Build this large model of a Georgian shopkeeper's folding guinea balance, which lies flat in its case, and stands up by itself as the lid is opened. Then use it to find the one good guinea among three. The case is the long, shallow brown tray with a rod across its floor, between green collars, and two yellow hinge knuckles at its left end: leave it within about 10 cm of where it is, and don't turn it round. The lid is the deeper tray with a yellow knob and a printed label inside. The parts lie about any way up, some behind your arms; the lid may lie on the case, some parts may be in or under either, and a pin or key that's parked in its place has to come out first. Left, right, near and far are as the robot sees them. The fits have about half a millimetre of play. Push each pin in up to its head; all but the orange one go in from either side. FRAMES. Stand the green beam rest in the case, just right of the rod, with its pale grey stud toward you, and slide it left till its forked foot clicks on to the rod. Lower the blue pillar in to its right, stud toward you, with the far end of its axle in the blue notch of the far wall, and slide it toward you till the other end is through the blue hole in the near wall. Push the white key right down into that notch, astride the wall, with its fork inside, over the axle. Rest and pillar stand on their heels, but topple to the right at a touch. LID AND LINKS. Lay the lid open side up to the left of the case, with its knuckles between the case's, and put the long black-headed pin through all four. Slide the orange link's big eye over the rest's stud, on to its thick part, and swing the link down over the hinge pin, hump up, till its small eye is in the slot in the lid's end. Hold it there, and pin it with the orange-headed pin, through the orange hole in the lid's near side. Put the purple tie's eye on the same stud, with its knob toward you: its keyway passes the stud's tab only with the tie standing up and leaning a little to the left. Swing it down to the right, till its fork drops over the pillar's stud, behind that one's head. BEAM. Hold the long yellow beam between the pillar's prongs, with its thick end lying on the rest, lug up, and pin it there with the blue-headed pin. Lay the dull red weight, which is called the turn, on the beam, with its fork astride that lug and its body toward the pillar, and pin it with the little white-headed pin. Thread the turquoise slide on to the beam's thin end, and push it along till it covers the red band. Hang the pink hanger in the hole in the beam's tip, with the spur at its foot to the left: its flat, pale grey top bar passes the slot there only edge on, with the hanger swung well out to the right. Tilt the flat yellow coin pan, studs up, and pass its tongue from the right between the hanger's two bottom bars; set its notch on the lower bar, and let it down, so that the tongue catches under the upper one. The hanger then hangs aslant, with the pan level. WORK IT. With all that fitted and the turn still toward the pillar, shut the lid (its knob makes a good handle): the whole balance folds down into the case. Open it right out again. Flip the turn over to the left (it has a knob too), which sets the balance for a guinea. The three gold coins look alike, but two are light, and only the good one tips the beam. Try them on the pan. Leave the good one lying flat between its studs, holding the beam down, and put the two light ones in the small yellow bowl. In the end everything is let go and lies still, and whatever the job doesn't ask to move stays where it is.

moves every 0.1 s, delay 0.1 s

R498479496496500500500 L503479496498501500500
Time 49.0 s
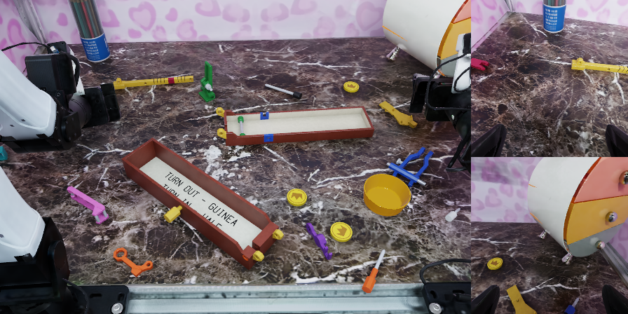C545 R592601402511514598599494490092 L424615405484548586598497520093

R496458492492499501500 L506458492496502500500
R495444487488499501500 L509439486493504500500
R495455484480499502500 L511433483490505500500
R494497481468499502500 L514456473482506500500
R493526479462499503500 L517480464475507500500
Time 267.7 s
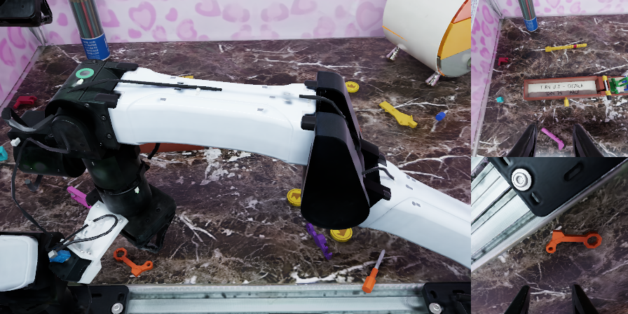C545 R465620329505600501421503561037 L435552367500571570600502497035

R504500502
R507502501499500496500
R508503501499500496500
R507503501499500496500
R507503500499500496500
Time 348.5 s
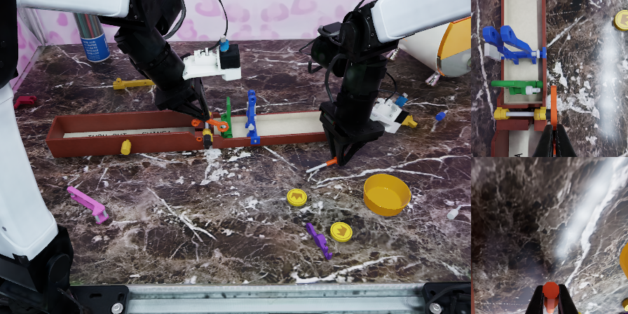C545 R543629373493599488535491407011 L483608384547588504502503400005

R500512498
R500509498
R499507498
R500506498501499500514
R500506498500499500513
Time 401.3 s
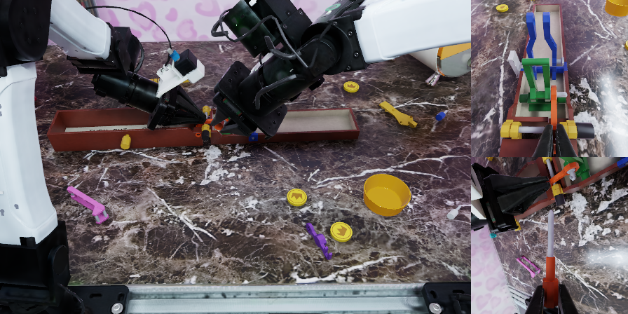C545 R489602367448579531575560473012 L481619395585552501501502400005

R480531511521492489500
R481531512519493492500
R484529511517494494500
R490520508513496495500
R492517506511497496500
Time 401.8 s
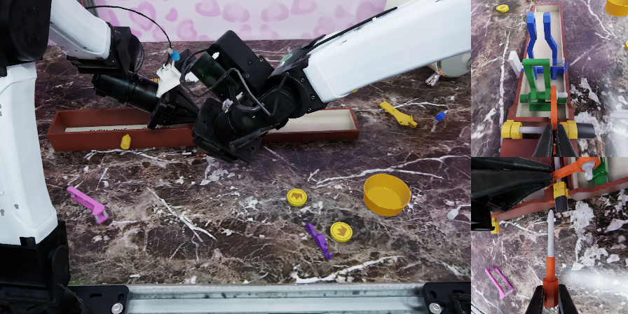C545 R483616369453579540584554491012 L481619395585552502501502400005

R493514506509498498500
R494517505508498498500
R496519503506498497500
R497516502506498497500
R496512501506499497500
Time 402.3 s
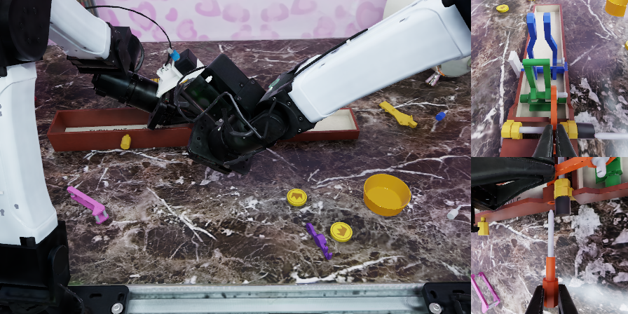C545 R480622370454577543585553497012 L481619395585552502501502400005

R497511501505499498500
R498511501505499498500
R498512502504499497500
R499512501504499497500
R499509501504500497500
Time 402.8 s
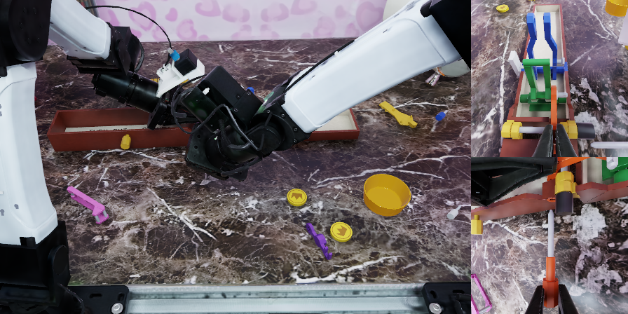C545 R479625371454577545586552500012 L481619395585552502501502400005

R499505500503500498500
R500503500503500499500
R500502501
R501503500
R502504500502500498500
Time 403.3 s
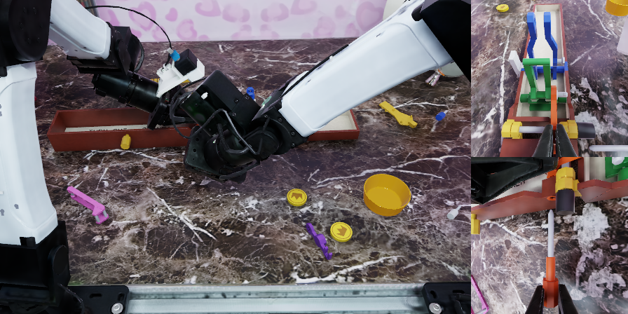C545 R479625371453576546585552501012 L481619395585553502501502400005

R502504500
R501503500
R501502500
hold
hold
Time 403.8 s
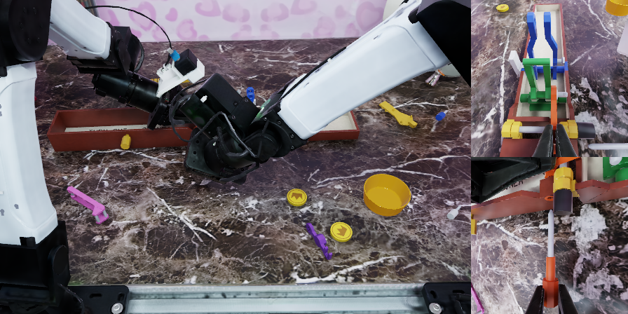C545 R479626371455576547586550502012 L481619395585553502501502400005

hold
R500501502500501500500
R501501505501501499500
R501501506
R500500508
R499499509501502500500
R499497509
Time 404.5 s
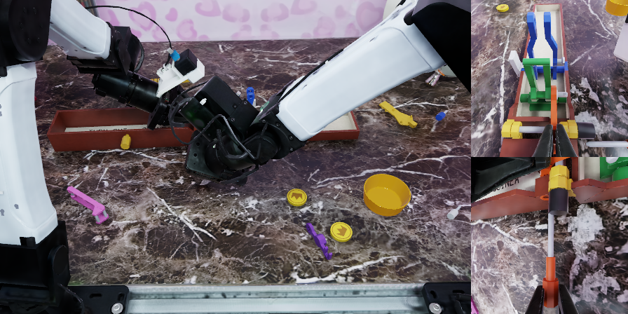C545 R480628371456577547587549502012 L481619395585553502501502400005

R497495508
R497493508
R496492507
R496492507
R496493507
R497494506
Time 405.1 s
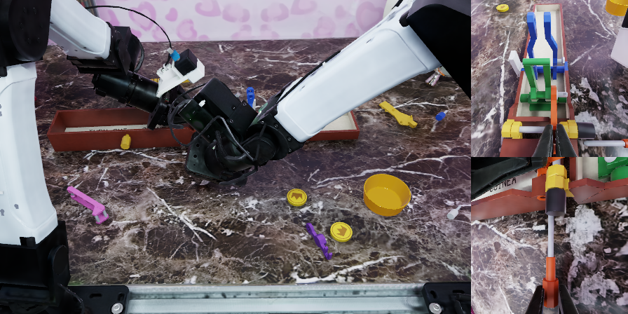C545 R479628372456576548587549502012 L481619395585553502501502400005

R500497504
hold
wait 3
R500501500
R500500501
R500500502
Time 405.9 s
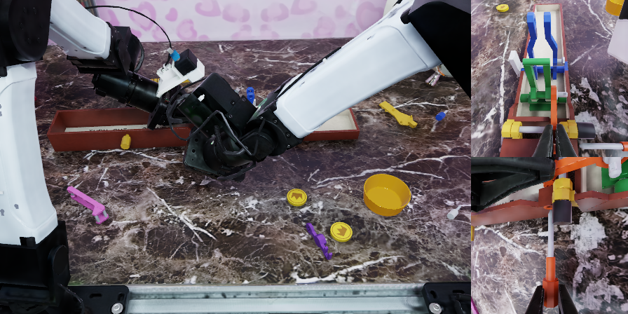C545 R479627373456576549587549501012 L481619395585553502501502400005

R500500503
R500501503
R499501503
R499501503
R500501504
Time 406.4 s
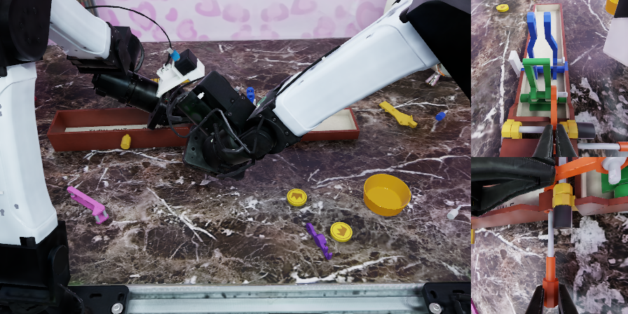C545 R479627374457576549587550501012 L481619395585553502501502400005

R500501504
R500501504
R500501503
R501501502
hold
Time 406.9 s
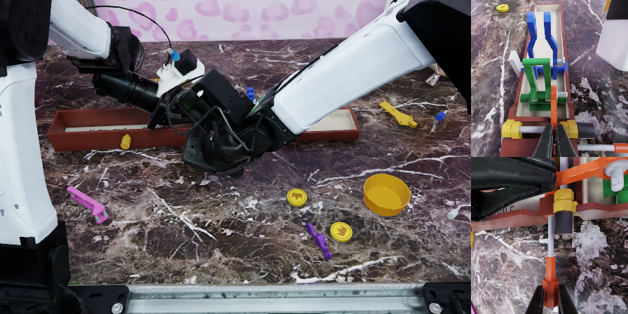C545 R479627375457575549587550501012 L481619395585553502501502400005

hold
R501501502500499500507
R501501504
R500500505
R500501505
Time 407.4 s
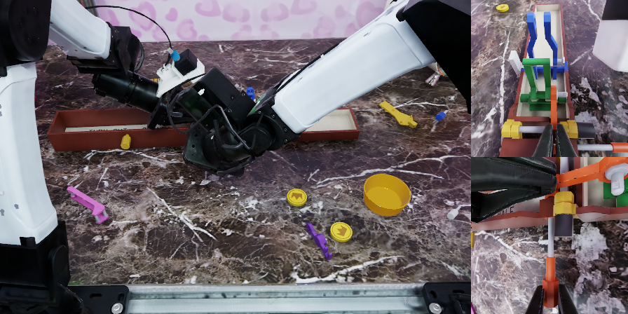C545 R479627376456576548587549502012 L481619395585553502501502400005

R500501505
R500501505
R500501505
R500501505
R500501505
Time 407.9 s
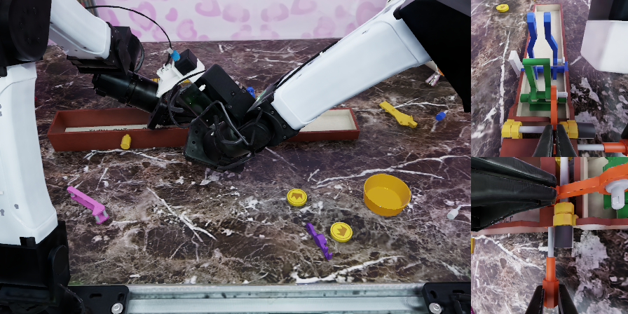C545 R479627378456575549587550502012 L481619396585553502501502400005

R500501504
R500501503
hold
hold
hold
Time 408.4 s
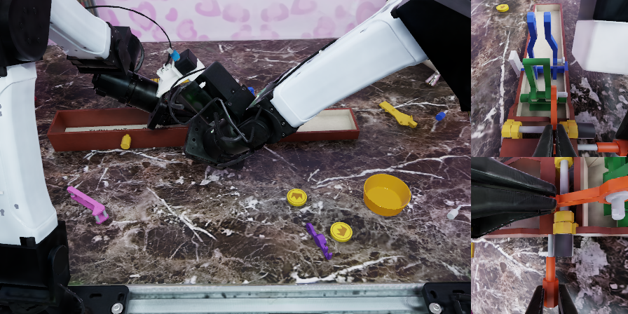C545 R479627379456575549587550502012 L481619396585553502501502400005

hold
L500500500500500500514
L500500500500500500507
hold
hold
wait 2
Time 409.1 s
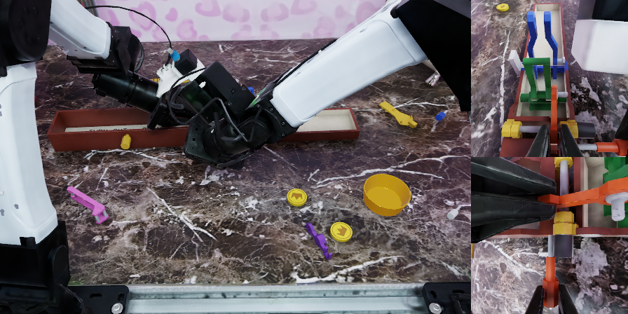C545 R479627380456575549587550502012 L481619396585553502501502400013

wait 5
R501500501
R501500503
R501500505
R501500506
R501500506499500499500
R501500506
R501500506
R501500505
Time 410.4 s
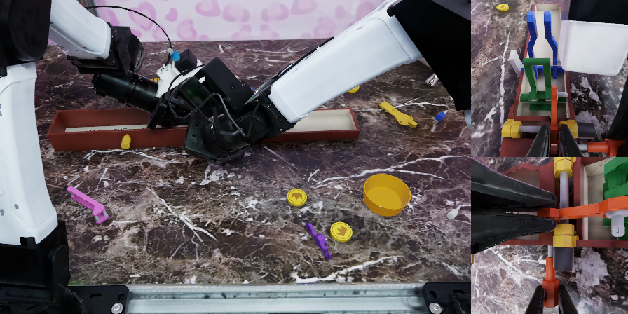C545 R479627382456576549587549501012 L481619396585553502501502400013

R501501505
R501500505
R501501505
R501501504
R501500502
